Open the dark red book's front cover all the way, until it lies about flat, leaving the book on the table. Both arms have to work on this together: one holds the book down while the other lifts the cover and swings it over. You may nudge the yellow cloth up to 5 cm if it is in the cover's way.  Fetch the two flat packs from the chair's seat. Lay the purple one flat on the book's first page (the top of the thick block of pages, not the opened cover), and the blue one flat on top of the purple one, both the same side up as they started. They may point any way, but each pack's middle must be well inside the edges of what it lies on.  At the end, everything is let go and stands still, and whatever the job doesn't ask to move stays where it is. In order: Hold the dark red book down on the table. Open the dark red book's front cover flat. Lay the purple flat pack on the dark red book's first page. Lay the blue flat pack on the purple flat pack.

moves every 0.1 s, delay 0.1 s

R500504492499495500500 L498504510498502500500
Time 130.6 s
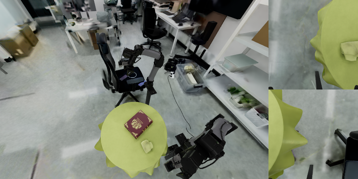C550 R477672447455588484465499594092 L547672261457589484465500594092

R501509484498491500500 L496509519495504499500
R501516470496482501488 L494517538490508499491
R501519457494474502488 L492519550485510500491
R502518447492467505484 L491520557480511501488
R501517441490463506490 L488521555478510502492
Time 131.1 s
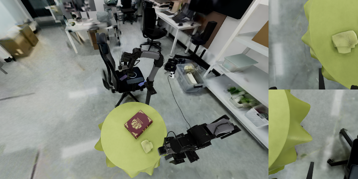C550 R478680440462590477452502587079 L545680277459590485482508598082

R501517437488460507484 L485523553476508503489
R501517435487458507489 L484524551476506504493
R501521434486456506484 L482524551475506504490
R501524433486454505490 L480525552475506504493
R502524433486453504485 L481525553475508505489
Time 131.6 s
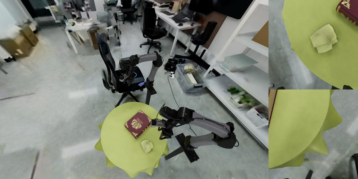C550 R479691419477586454417507555054 L541692307456586473510535593065

R504522433485452504489 L482525555476509505493
R506522433485452504484 L482523556476511505490
R506518434483452505489 L480520559477513505493
R505513434482453506485 L478516563479514506489
R506512435482454505490 L479515565479515506492
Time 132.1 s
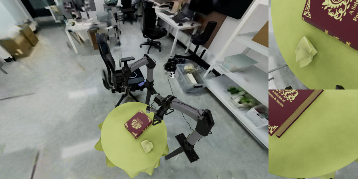C550 R479706396509580441401512501029 L535708335452577458531560574048

R509513438483456503485 L480516565478516505489
R513515442485458501490 L482518563477517504493
R519515451487462498490 L485516555476516502491
R521514457489465495495 L487514548475516500494
R523509468492472494492 L491507534477513500494
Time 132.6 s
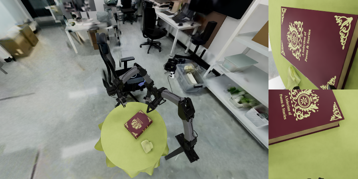C550 R476716372532574441413499451007 L528721366440567457542573554032

R523505477494478492500 L495503521478511500500
R524499491497486491500 L499496504482507500500
R521494498498491490500 L500493495485505500500
R520494502499495490500 L501492490487503500500
R518494501499497490500 L501492491488503500500
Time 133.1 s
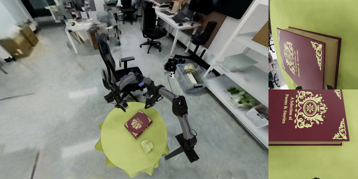C550 R477720364543572446426494433000 L526725376436563455547577542028

R517496501500498490500 L501492492489502500500
R516496501500498490500 L501493492490502501500
R515497501500499490500 L501495493491502500500
R512498500501499492500 L502498494492502500500
R508498501501499495500 L503500496495501499500
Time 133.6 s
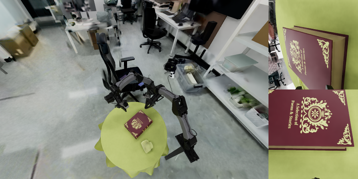C550 R480719364548569446427497432000 L525722374435559452547580537028

R505498500 L502501499
R502499501
hold
hold
hold
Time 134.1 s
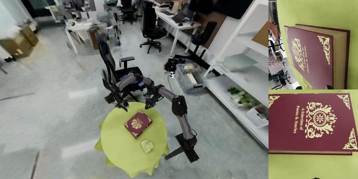C550 R482719364551567447427501431000 L526723374435558451548582533028

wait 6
R501511498498501499500 L498508500
R503522496496501497500 L496517500
R507541493492501494500 L494530500500501500500
R507550489488502492500 L492542499
R507552484486502493500 L488542495
R506551480484502494500 L485535494501502500500
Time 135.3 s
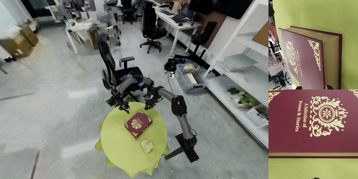C550 R486731364557561444427506432000 L526729374435558451549581532028

R507534478487502497500 L482521491
R509517476490501499500 L480510489
R510503476492501501500 L480500490503500503500
R510499478494502500500 L482495490503500503500
R507500487497502499500 L487494492503500503500
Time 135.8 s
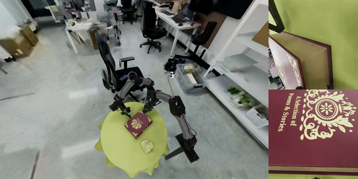C550 R490742358559553439427502431000 L522738372435558451550581529028

R501496492497503500500 L489494493504499502500
R499494494497502500500 L491494493505498502500
R500494495497502500500 L492494493505498501500
R500493495497501500500 L494494494504498501500
R500493495497501500500 L494494494504498501500
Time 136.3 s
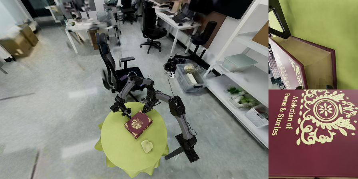C550 R491743356558553438427502432000 L520738371433557452550582528028

R501493496497501500500 L495494495504498501500
R501494496 L498494498503499500500
R501493497 L499495500
R501493498 L499495501
R501493498 L499496501
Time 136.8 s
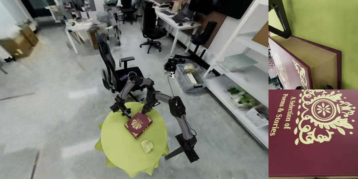C550 R491744356558552437426502433000 L519738369435559452549581532028

R501493498 L500496501
R501494498 L500496501
R501494498 L500497500
R501496499
R501498499
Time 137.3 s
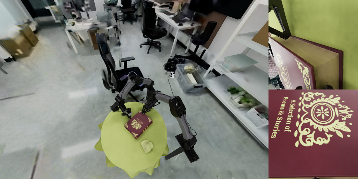C550 R491742355558551436425501433000 L519737370434559453549581532028

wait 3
L500496500
L500493500
L500489500
L499485499
L499481499
L499477499
L497475499
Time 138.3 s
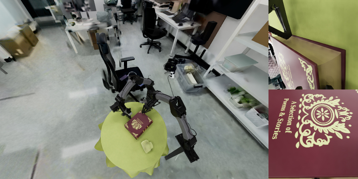C550 R491742355558551436426500433000 L519735369434559453549581532028

L496475498
R496496505 L500480496514486511500
R492491509 L503484494529472521500
R493480509 L503484493530471523500
R493473510 L502482493526475520500
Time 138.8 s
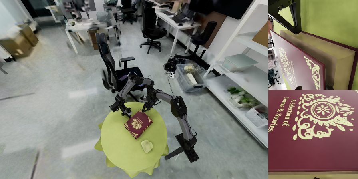C550 R491740355558551436426500433000 L519730369434558452536580548028

R494472509 L502481494520481515500
R495473507 L502480494516484512500
R495484508 L501484495511489508500
R495496508 L501488496507493505500
R495502509503502499500 L500492497504495503500
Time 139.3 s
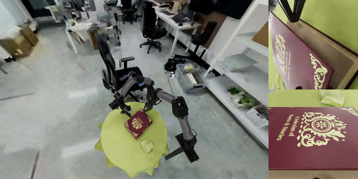C550 R491730354558550436427498432000 L520725367435559452513571569028

R494504508503502500500 L500494497502497502500
R493504508 L500495498501498502500
R494504508 L499495497
R494504507 L499495498
R495504506 L499495498
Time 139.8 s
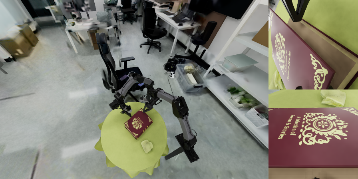C550 R491730355559550436427499432000 L520725367435559452509569572028

R496504506 L499496498
R496504505 L499497499
R496504505 L499498499
R498504504
R500503502
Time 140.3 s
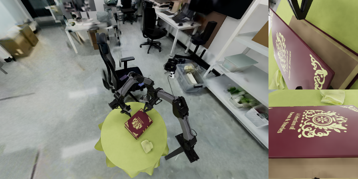C550 R490730356558550436426500433000 L520724367435558452509569572028

R501502501
hold
hold
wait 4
R505499488500498499500 L499498498502498501500
R510498477500496500500 L499496495503497502500
